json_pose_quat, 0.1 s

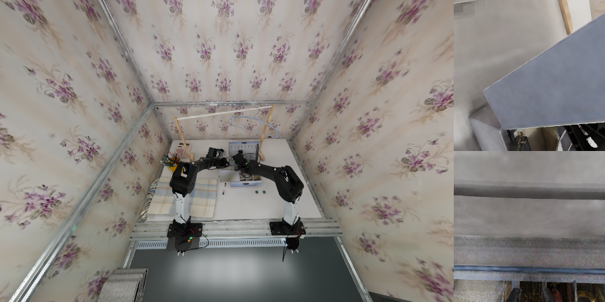R 416 -49 68, 63 3 -77, 5 -100 1, 17. L 420 32 66, 22 -78 -58, -25 -62 74, 0. Camera -124 59 886, 64 -1 -77, -2 -100 0
{"right": {"position": [0.416, -0.049, 0.068], "rotation": [0.006, -0.941, -0.024, -0.337], "gripper": 0.017}, "left": {"position": [0.420, 0.032, 0.066], "rotation": [0.431, 0.886, -0.065, 0.157], "gripper": 0.000}}

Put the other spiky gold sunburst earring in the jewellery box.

{"right": {"position": [0.414, -0.049, 0.065], "rotation": [0.005, -0.942, -0.025, -0.333], "gripper": 0.011}, "left": {"position": [0.417, 0.034, 0.055], "rotation": [0.419, 0.894, -0.058, 0.147]}}
